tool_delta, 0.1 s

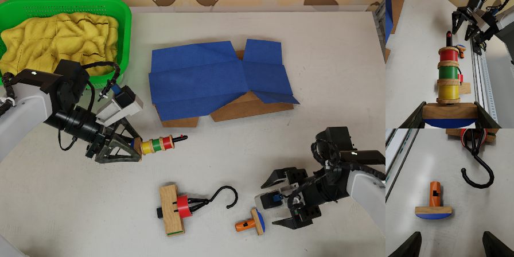R 168 779 154, -62 78 -9, -25 -9 96, 76. L -124 683 251, 83 49 -25, 7 -54 -84, 57. Camera 834, -1 92 40, 100 1 0

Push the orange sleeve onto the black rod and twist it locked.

R499474507508506507501 L495501502496501495459
